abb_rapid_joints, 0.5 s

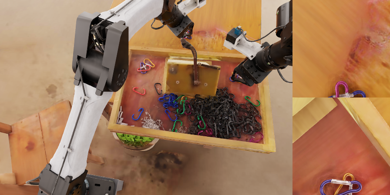R joints 0 110 74 -41 -15 -52, 398 -191 44, 22 25 -94, 79 -61 2, 61. L joints -18 152 134 -43 19 28, 572 -13 20, 34 -44 -83, -78 -63 2, 46. Camera 62 7 558, 38 14 -91, 16 -98 -8
T_ROB_R: MoveAbsJ [-0.3,109.8,73.8,-41.1,-14.7,-51.5], vmax, fine, tool0;
T_ROB_R: g_MoveTo 61.2;
T_ROB_L: MoveAbsJ [-17.9,152.2,133.7,-42.5,18.6,27.7], vmax, fine, tool0;
T_ROB_L: g_MoveTo 45.6;

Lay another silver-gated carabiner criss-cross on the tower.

T_ROB_R: MoveAbsJ [-0.3,111.5,73.1,-39.3,-15.3,-50.3], vmax, fine, tool0;
T_ROB_R: g_MoveTo 62.1;
T_ROB_L: MoveAbsJ [-18.0,151.8,132.5,-41.8,18.8,28.0], vmax, fine, tool0;
T_ROB_L: g_MoveTo 44.2;
